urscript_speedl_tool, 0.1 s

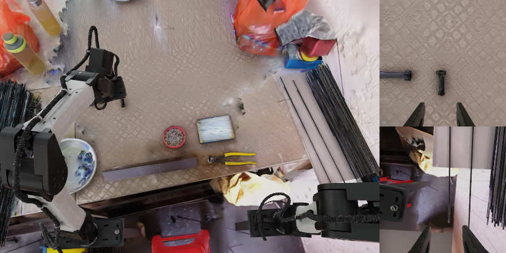R 487 756 57, -9 95 31, 96 1 26, 39. L -259 760 447, -3 90 43, 97 -8 24, 38. Camera 851, 0 92 39, 100 0 0

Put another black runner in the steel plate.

speedl(in_tool([0.000, 0.000, 0.000, 0.00, 0.00, 0.00]), a=5) # right
rq_move(147) # right
speedl(in_tool([0.000, 0.000, 0.000, 0.00, 0.00, 0.00]), a=5) # left
rq_move(149) # left
